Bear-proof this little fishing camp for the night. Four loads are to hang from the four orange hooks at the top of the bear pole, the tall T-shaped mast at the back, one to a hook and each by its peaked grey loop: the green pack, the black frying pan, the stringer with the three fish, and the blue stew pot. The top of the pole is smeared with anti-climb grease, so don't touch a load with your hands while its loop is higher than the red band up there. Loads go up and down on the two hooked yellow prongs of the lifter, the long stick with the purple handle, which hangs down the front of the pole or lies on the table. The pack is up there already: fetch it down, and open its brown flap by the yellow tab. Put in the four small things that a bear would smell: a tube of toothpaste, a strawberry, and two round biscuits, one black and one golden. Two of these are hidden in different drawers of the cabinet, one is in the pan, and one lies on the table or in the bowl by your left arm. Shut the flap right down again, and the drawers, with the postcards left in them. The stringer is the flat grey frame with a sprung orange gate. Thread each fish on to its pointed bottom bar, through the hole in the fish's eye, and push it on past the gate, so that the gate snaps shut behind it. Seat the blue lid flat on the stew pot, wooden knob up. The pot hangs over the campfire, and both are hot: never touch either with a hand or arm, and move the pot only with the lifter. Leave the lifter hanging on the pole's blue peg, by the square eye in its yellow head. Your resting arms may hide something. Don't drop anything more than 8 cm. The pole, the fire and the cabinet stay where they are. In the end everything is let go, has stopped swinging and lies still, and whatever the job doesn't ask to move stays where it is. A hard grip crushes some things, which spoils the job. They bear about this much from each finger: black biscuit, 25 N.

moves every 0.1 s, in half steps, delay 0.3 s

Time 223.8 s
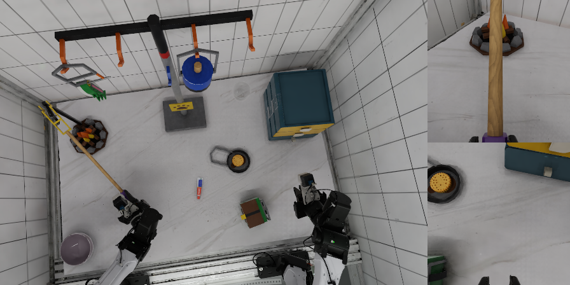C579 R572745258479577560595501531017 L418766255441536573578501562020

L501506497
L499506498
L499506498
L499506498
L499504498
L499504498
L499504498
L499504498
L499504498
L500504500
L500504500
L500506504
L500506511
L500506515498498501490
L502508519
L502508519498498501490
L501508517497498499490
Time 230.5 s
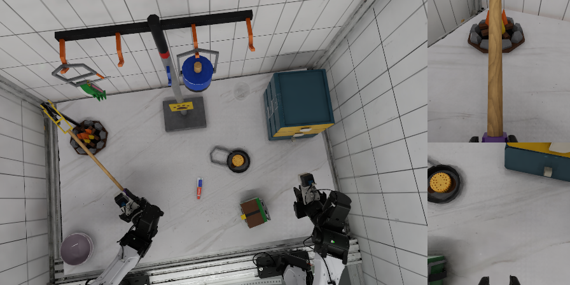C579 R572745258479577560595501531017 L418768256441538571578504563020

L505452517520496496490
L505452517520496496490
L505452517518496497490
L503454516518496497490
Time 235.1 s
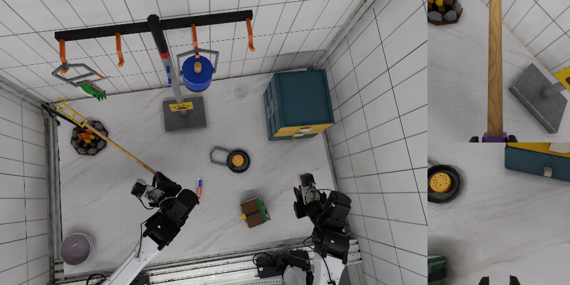C579 R572745258479577560595501531017 L454743270460552576559452564020

L529468507507492451490
L518466505512490451490
L511458506515490450490
L499450509522486449490
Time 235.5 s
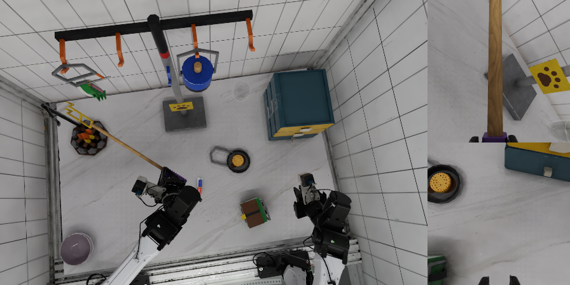C579 R572745258479577560595501531017 L461738273470556577544436564020

L492438508525484448490
L487436506527484447490
L486440504527484447490
L482450503527486451490
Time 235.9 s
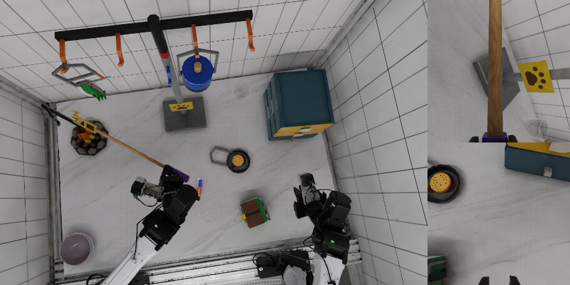C579 R572745258479577560595501531017 L462735275476557579525425562020

L479456502526486454490
L476468499523490462490
L476474499520494470490
L480478498518498475490
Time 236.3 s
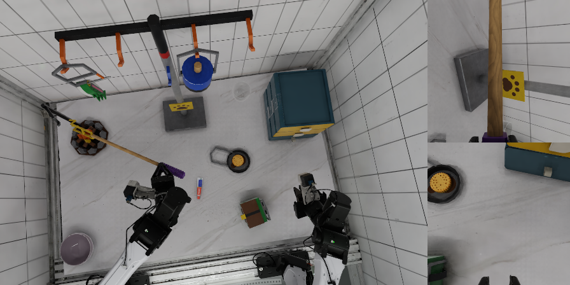C579 R572745258479577560595501531017 L459730276480552583502415553020

L491474499514502483490
L495472498513504486490
L497472497512504486490
L491478495510504487490
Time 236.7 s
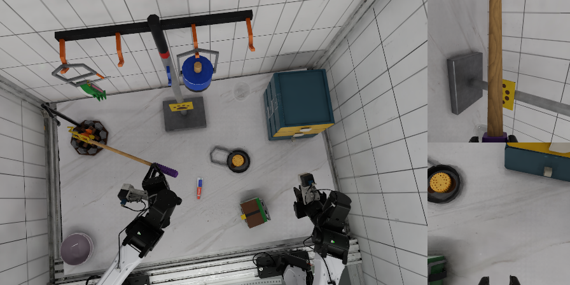C579 R572745258479577560595501531017 L454731276480549585489413547020

L488480497510502487490
L488480497510502489490
L494478496509504490490
L501474497509504490490
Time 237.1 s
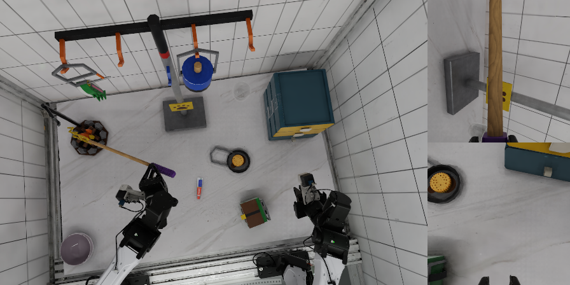C579 R572745258479577560595501531017 L452731276481547586486412545020

L506472498508506492490
L506474498508506492490
L505476496506506493490
L505476496506506493490
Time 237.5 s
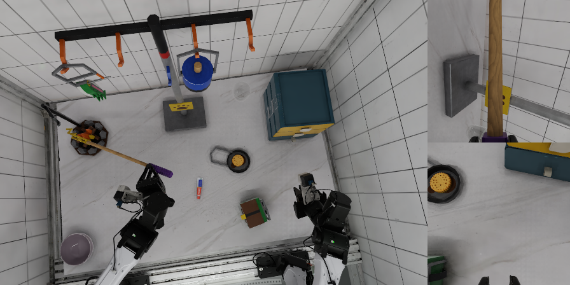C579 R572745258479577560595501531017 L450732276481546587484411544020

L503476497505504496490
L502486499
L501496502
hold
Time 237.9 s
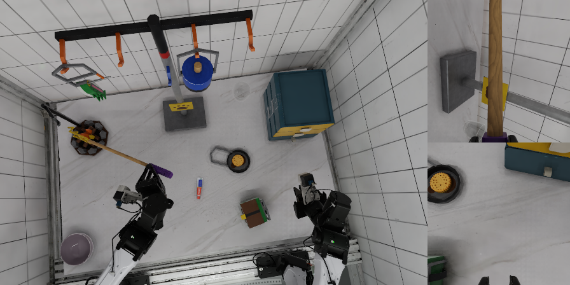C579 R572745258479577560595501531017 L451730275483545588483411542020

hold
hold
hold
L492506523498496501490
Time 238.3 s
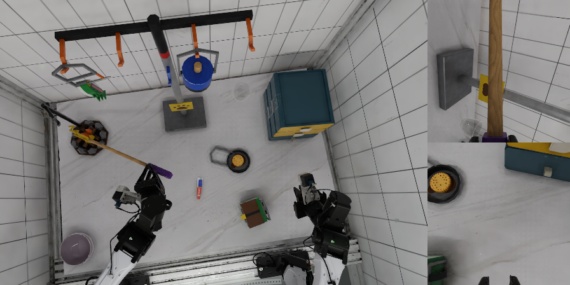C579 R572745258479577560595501531017 L451729275484544588482411542020

L486512543498490501490
L479516561496488502490
L478522566494486502490
L475522563496486502490
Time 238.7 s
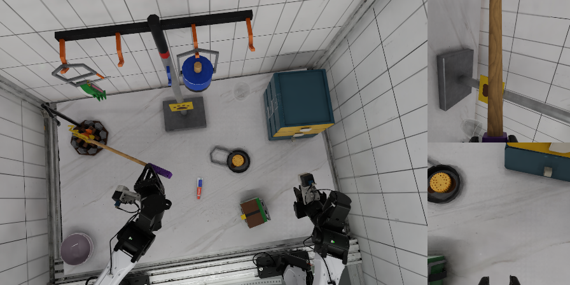C579 R572745258479577560595501531017 L450729276484544588482411542020

L474520561496488502490
L471522560496488502490
L472520562496488502490
L484516544498492501490
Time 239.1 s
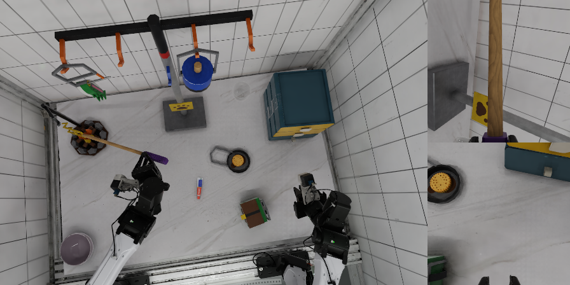C579 R572745258479577560595501531017 L446731286477546586480411542020

L488520533496496502490
L491526525
L497526528496498502490
L502528530
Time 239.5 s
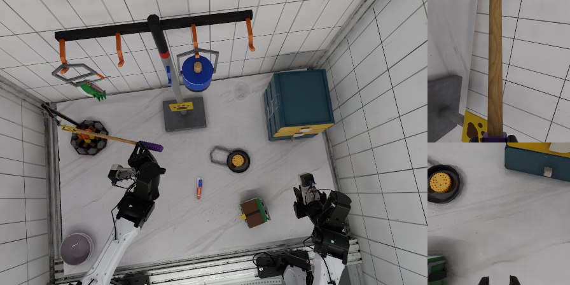C579 R572745258479577560595501531017 L441734294471546584478412541020

L510526528496500502490
L511522526
L509518520
L508516518
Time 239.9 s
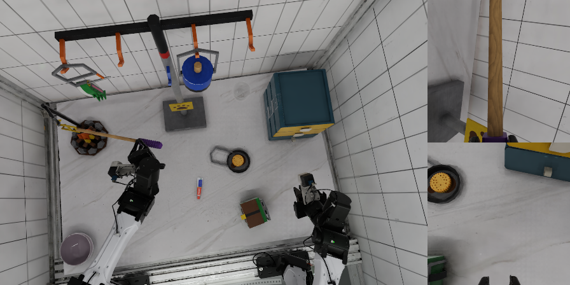C579 R572745258479577560595501531017 L440737298470548583478412543020

L508518518
L510516518
L510518518
L511518519496500502490
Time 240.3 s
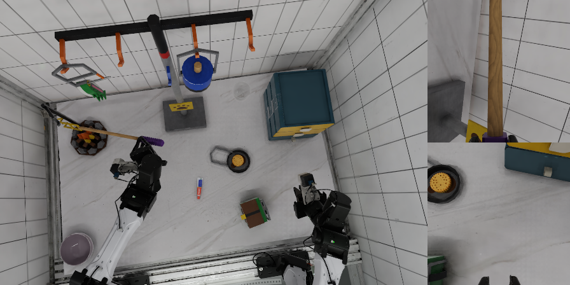C579 R572745258479577560595501531017 L441738300470548583478412543020

L510514518
L508512514
L508510509
L509510507
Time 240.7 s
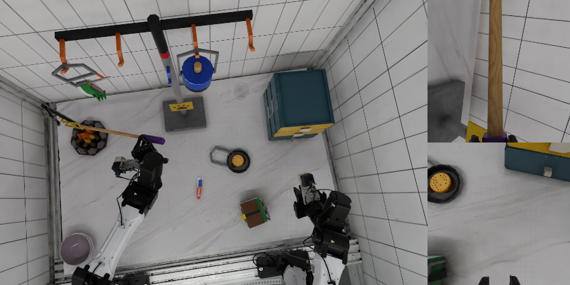C579 R572745258479577560595501531017 L441740301470548582478412543020

L509510507
L509508507
L509506505
L508504503
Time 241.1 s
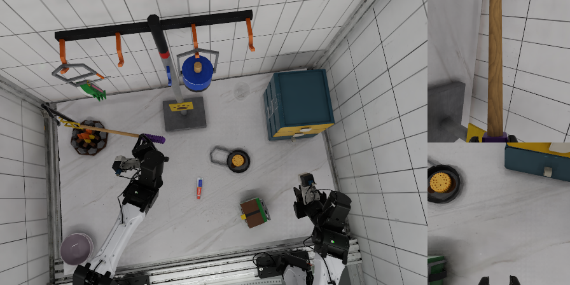C579 R572745258479577560595501531017 L441740302469548582479413543020

L506502499
L504502500
hold
L506504499
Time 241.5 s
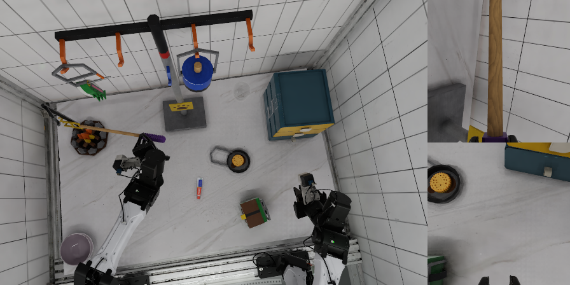C579 R572745258479577560595501531017 L441741303468549581479413544020

L509508496499504498490
L513512494
L517514493497504499490
L518516490496506500490
L520516487496506500490
L523516483496508500490
L526516480496508500490
L527516477496508500490
L525508476497508499490
L523504477497508499490
L520498476500506500490
L520492476502506499490
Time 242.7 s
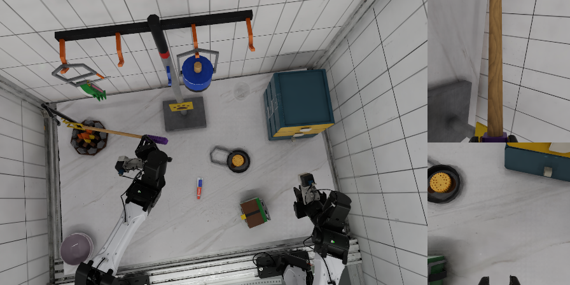C579 R572745258479577560595501531017 L443743301470550581480413546020

L519488474502506499490
L515482478504506498490
L512476482506504498490
L510474483506504498490
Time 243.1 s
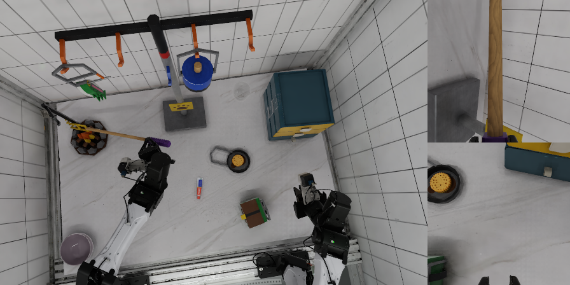C579 R572745258479577560595501531017 L445746300471552580482414549020

L511474484506504498490
L511474484506504498490
L511474484506504498490
L510476489506502498490
L508482494
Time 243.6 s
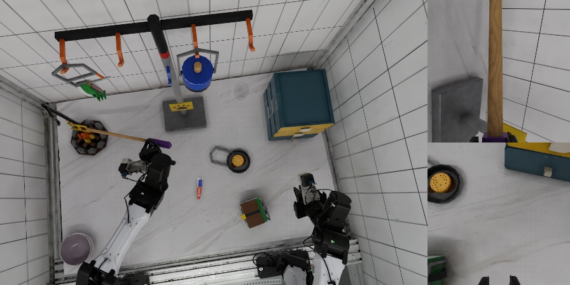C579 R572745258479577560595501531017 L446747299471552580482415549020

L506492499
hold
hold
hold
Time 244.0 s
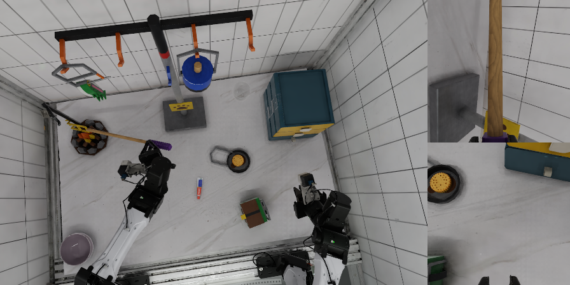C579 R572745258479577560595501531017 L447743297472551582482414548020

L503500497
L506502493500502500490
L508502488
L509502485497504499490
L508502483
L505504482497504499490
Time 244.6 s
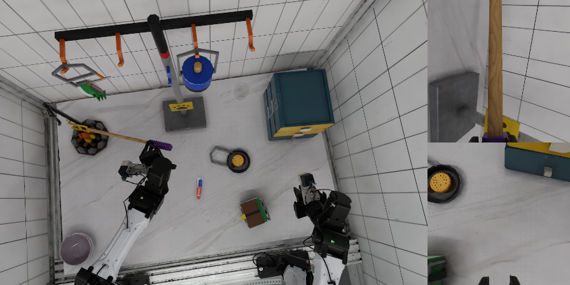C579 R572745258479577560595501531017 L447743297473550582482414547020

L505508481
L504510479
L500510485
L498512490
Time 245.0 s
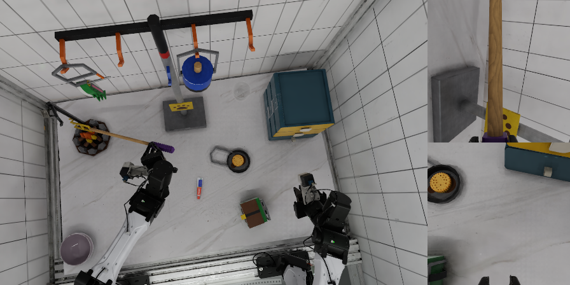C579 R572745258479577560595501531017 L449742295475550583483413547020

L492512492494498502490
L491512493494498502490
L491512493494496502490
L491512493494498502490
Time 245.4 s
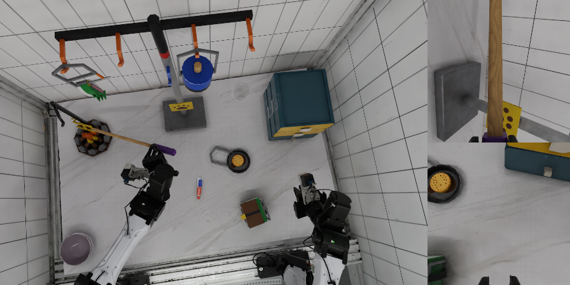C579 R572745258479577560595501531017 L451742294477550584484413547020

L491512493494498502490
L491512495494498502490
L491512495494498502490
L491510495
L494510496
L495508498
L494502501
L493498503
L493496503
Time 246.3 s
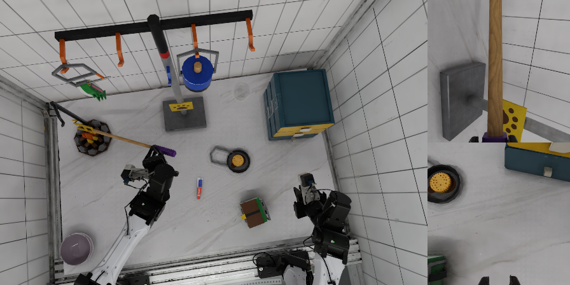C579 R572745258479577560595501531017 L451744293478552582484415550020

L494496502
L494496502
L494498502
L494498502
L496498502
L499496503
L499496503
L494490502504498500490
L492484501
L489478500506498498490
L488472498506498498490
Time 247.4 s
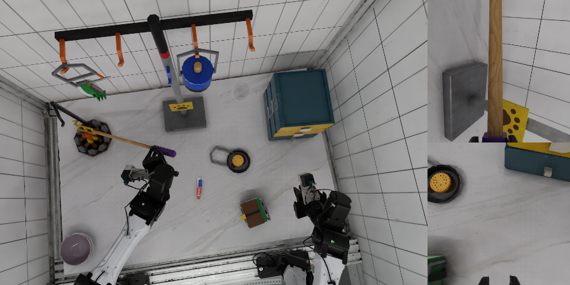C579 R572745258479577560595501531017 L451744292477552582484415550020

L489464496507498497490
L491460495509498496490
L492458492509498496490
L492460492509498496490
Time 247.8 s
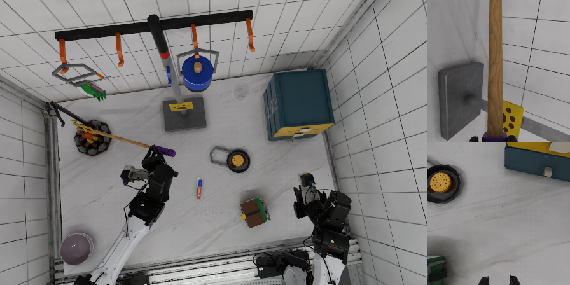C579 R572745258479577560595501531017 L450742292477551583483414548020

L493462483507500497490
L492466475507502497490
L492468466506502498490
L495468463506502498490
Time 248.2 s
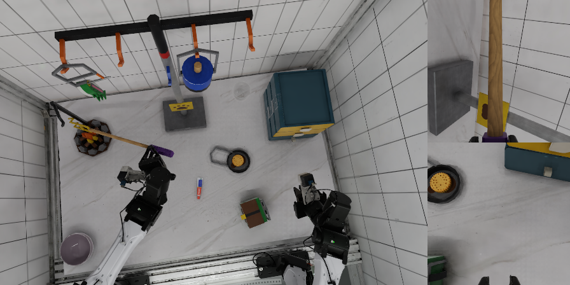C579 R572745258479577560595501531017 L450736291478547585482412544020

L507472460505506496490
L520478455503510497490
L531484450503514497490
L534486448503514497490
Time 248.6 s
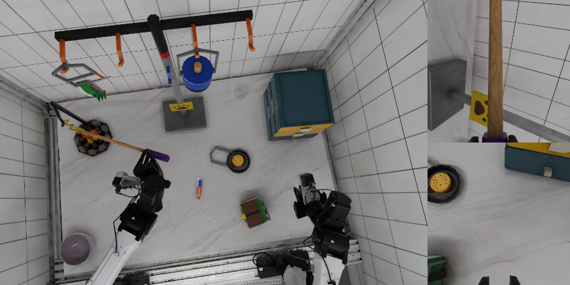C579 R572745258479577560595501531017 L447731287478544587480411541020

L539494455500514500490
L541498465497514503490
L540504496495510504490
L535512520495506504490
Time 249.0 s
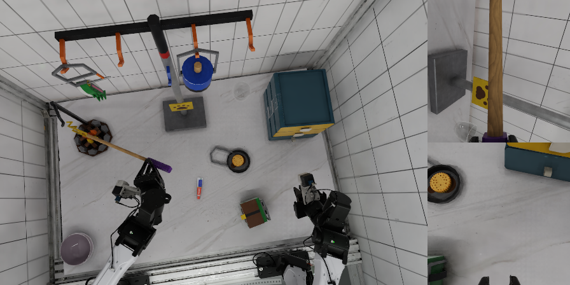C579 R572745258479577560595501531017 L451727279484542589482410540020

L532514545
L538516562
L535514566497500499490
L529510564
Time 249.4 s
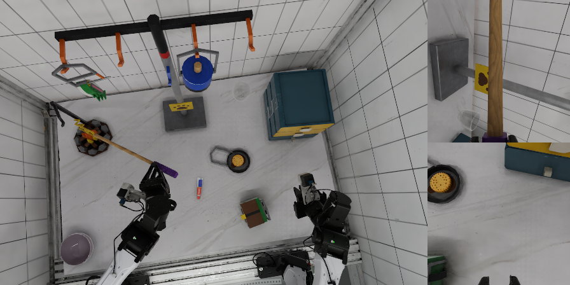C579 R572745258479577560595501531017 L456726277488542590484410540020

L517514560498498496490
L505524557497494499490
L493534555496494500490
L491540554494494501490
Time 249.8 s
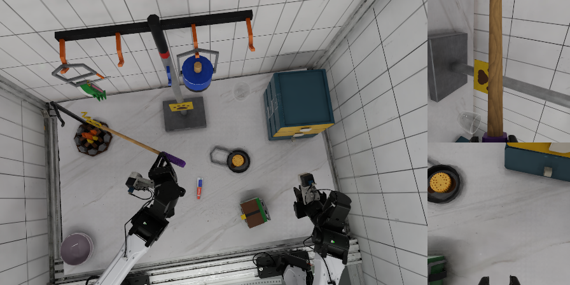C579 R572745258479577560595501531017 L461729286487543589485410542020

L493528540496496500490
L495524539497496499490
L497522534497496499490
L497522538
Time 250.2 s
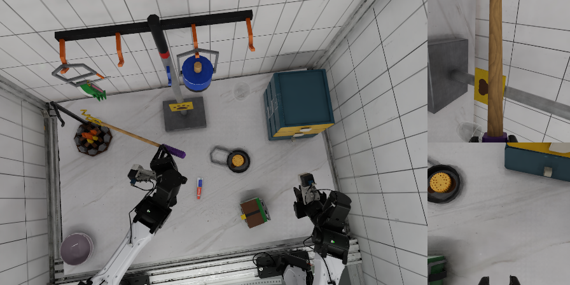C579 R572745258479577560595501531017 L460734292483545588485411543020

L496522532
L497520528497498499490
L498516527
L499516529497498499490
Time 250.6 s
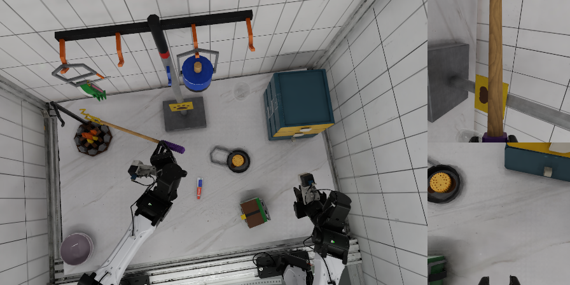C579 R572745258479577560595501531017 L459736296481546587484412544020

L497520528
L497522528497498499490
L496524526496498500490
L499518522
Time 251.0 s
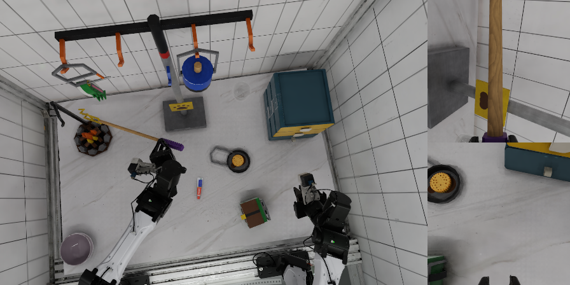C579 R572745258479577560595501531017 L458738298480547586484412544020

L502512519
L502512514
L504512514
L503514512
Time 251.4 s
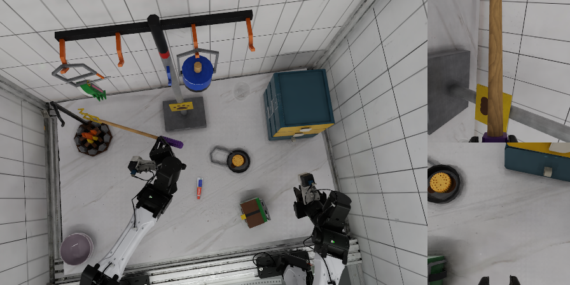C579 R572745258479577560595501531017 L457739300479547586484412544020

L501514513
L500514511
L501512506
L503506501
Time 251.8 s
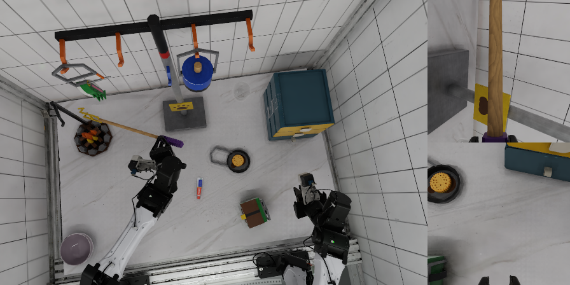C579 R572745258479577560595501531017 L457739301479547586483412544020

L504502498
L504500498
hold
hold
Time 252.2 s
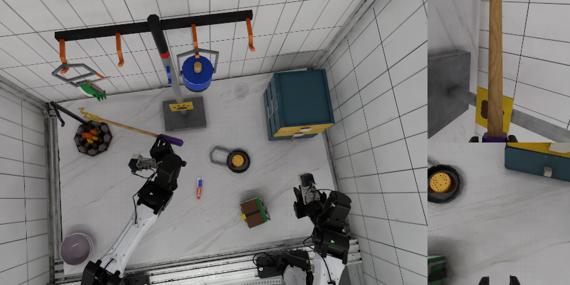C579 R572745258479577560595501531017 L457741302478548585484412545020

hold
hold
L492500508502498499490
L483500516502494499490
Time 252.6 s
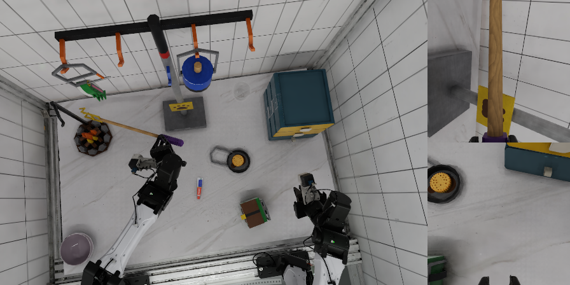C579 R572745258479577560595501531017 L457741302479548585483413546020

L476502519502494499490
L470504522500492500490
L476508510
L485506504
L491506495
L492506491
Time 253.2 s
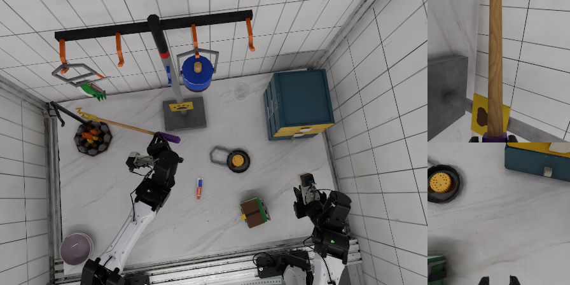C579 R572745258479577560595501531017 L454741304477548585481412545020

L488506488
L487506486
L487500484498498501490
L484492483
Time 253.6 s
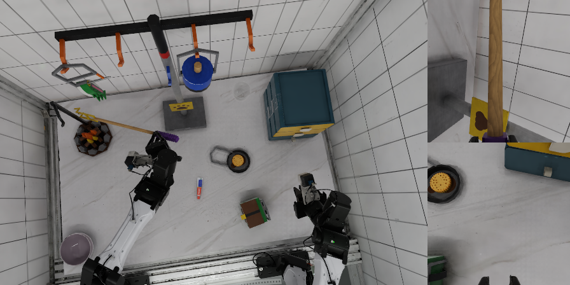C579 R572745258479577560595501531017 L453741304476548584481413545020

L481490480
L477490477
L476488475
L475488476501494502490
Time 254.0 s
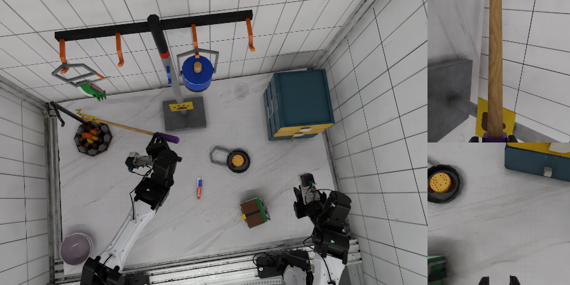C579 R572745258479577560595501531017 L453743304477550584482413546020

L473488479501494502490
L474490481500492504490
L475492482500492504490
L474492485500492504490
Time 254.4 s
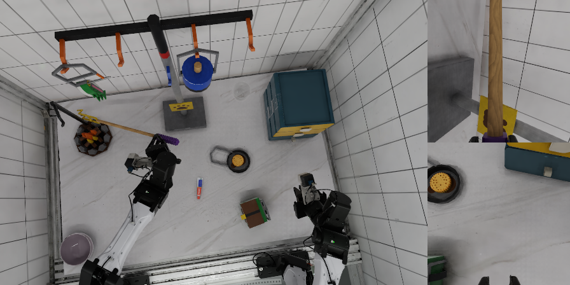C579 R572745258479577560595501531017 L453743303479550584482413547020

L474492485500492504490
L473492483500492504490
L474492485500492504490
L476494489500492504490
L480498493500492504490
L485502496500494504490
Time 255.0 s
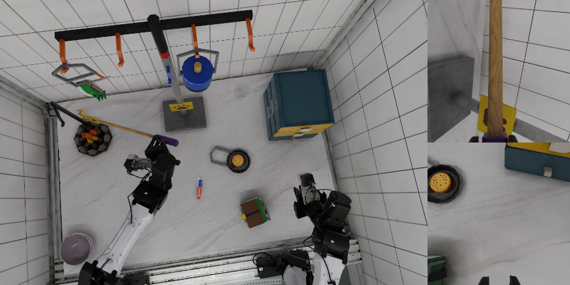C579 R572745258479577560595501531017 L453742301479550584481413546020

L488504497500494504490
L490502498499494503490
L491500499
L496500500
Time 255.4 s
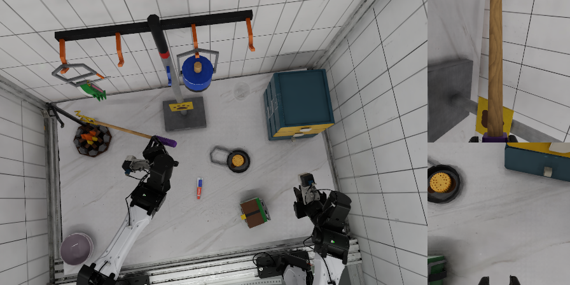C579 R572745258479577560595501531017 L451742301478549584481413546020

hold
L502498504
L503498503
L503498503
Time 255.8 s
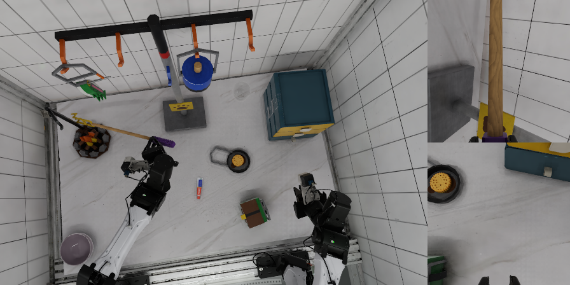C579 R572745258479577560595501531017 L450742300475550583481413546020

L503498503
L503498503
L503498503
L503498503
L503498503
R460494487487510499500 L510488509504502498490
R417486475476518499500 L517478514506504498490
R392488455475524493493 L527472517506506499490
R403492442481536486493 L536474517506508499490
R425514428495546483494 L554488503495518509490
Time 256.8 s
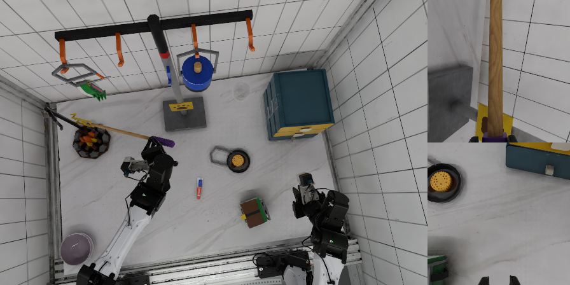C579 R568746258479579557595502532017 L449741300474549583481413545020

R439528424505552481500 L574502490486526517490
R454542424522556484500 L590516477475534528490
R464550426534558488500 L601524467469540535490
R473554433552556499493 L602530463465542539490
